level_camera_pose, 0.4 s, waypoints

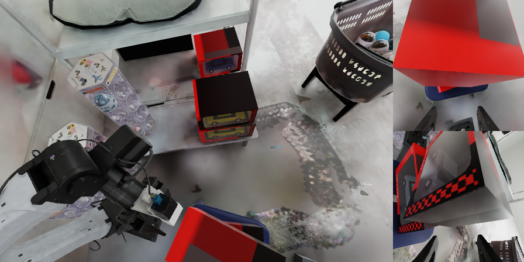R 109 440 -140, -55 37 75, 27 -77 58, 50. L -124 432 -15, 55 69 -47, -41 -27 -87, 50. Camera 916, -12 90 41, 99 13 0
R527610215445537575527423558050 L469608246555569453459473413050

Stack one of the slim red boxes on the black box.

R528609215445537575527423558050 L469608247556569453459474413050
